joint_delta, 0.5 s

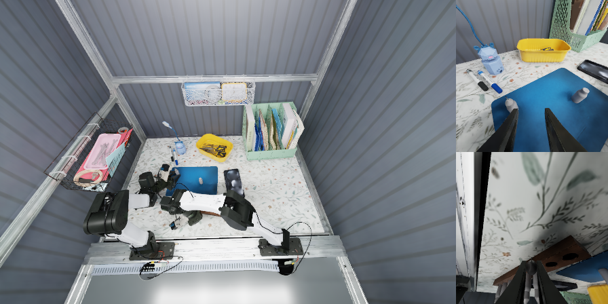R joints 74 135 116 -80 9 -45, 142 95 43, 8 -19 -98, 88 48 -2, 15. L joints 5 91 24 40 35 17, 375 240 83, 79 -50 -36, -54 -84 1, 41. Camera -130 -60 892, 63 -1 -77, -3 -100 -1

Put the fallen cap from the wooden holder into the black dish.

R508492532461508508494 L500500500500500500499
